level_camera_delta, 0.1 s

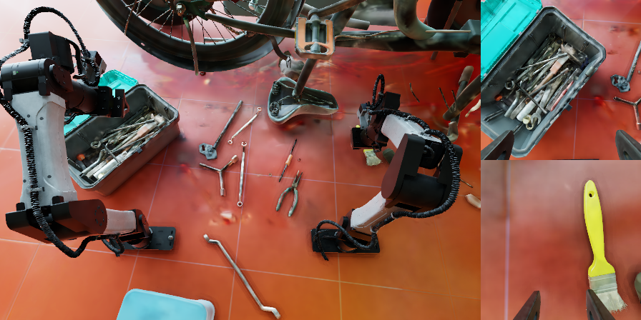R 402 800 470, 6 95 29, 100 -6 -1, 42. L -349 547 433, 2 89 46, 100 -1 -4, 94. Camera 860, -1 89 45, 100 1 0

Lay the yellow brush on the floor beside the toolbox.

R517493512498486506504 L500500500
